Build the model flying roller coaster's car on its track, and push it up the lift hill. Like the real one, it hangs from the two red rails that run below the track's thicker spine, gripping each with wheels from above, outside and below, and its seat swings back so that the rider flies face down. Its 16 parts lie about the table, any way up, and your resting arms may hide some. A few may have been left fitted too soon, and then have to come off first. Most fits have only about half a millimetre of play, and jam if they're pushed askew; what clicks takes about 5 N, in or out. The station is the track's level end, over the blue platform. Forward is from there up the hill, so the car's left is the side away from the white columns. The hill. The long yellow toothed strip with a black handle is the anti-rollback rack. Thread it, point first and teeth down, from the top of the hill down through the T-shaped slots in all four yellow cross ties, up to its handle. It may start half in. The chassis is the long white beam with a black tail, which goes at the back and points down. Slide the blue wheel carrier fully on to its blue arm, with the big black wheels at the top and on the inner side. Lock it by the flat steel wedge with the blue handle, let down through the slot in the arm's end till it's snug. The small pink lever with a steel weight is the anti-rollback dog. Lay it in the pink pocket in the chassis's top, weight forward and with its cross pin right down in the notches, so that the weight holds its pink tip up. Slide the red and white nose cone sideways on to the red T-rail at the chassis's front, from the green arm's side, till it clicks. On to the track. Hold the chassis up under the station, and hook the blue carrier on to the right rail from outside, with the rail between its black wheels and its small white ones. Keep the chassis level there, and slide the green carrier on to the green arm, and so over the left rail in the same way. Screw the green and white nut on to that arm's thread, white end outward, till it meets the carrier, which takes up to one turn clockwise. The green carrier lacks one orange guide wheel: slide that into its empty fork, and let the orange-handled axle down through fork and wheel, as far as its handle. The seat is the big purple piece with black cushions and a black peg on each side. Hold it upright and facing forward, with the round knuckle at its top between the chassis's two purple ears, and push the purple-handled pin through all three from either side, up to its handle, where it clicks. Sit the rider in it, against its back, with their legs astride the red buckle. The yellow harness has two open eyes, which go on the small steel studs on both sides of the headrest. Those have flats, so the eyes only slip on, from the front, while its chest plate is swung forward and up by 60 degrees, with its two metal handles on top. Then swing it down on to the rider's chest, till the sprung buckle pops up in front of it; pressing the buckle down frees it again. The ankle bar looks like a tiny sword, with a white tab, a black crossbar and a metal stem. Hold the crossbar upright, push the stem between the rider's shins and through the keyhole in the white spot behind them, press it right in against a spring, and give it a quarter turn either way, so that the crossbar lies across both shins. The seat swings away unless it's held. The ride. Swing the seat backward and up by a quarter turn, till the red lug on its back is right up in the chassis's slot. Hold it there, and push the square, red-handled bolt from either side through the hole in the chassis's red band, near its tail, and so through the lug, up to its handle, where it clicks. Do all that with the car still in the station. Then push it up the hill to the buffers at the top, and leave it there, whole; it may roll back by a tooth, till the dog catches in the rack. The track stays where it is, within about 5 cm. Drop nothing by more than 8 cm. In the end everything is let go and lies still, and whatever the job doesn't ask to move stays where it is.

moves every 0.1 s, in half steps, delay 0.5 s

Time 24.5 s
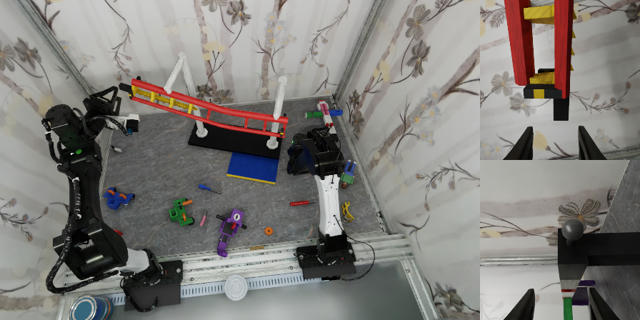C560 R589724410582500557499600501049 L402639388531504595475597504042

L500506502
L500506500
L500506502
R514504505502498502494 L500506502
R525510508500498504494 L500506500
R527510508 L500506502
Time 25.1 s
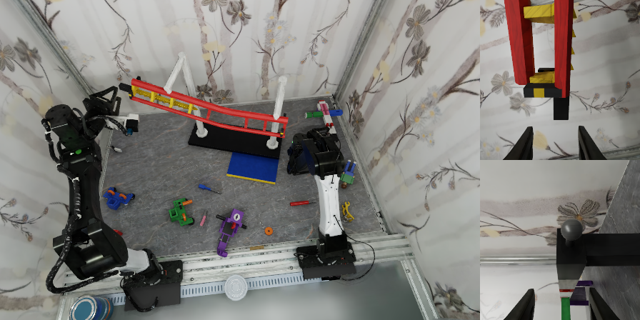C560 R589724410582501557500600499049 L402639388531504595475597504042

R529508513 L500506502
R529506515 L500506502
R524504518504496502500 L500506502
R517506514504496502500 L500506502
R517508512 L500506500
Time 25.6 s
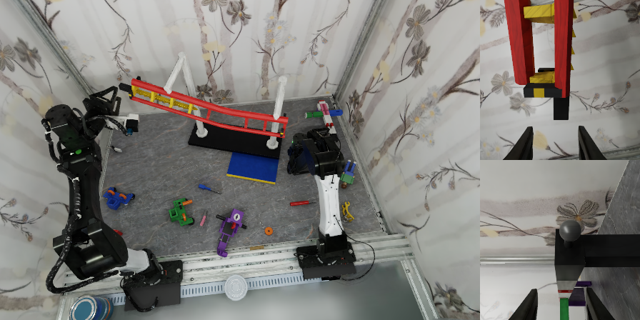C560 R590725410583501556500600498044 L402639388531504595475597504042

R517508512 L500506500
R521506514 L500506502
R523506514 L500506502
R517506510 L500506500
R511508507 L500506500
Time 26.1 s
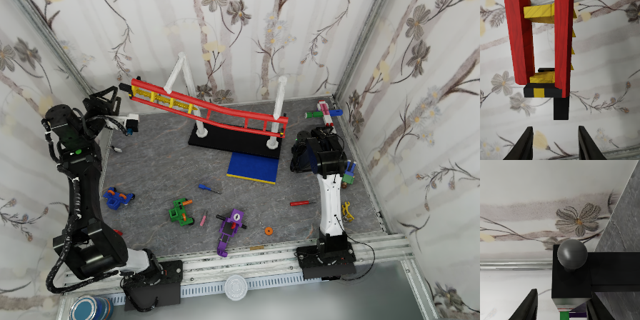C560 R594725412583501556499600499044 L402639388531504595475597504042

R508508505 L500506500
R508508505 L500506500
R508506505 L500506500
R508506505 L500506500
R508506503 L500506502
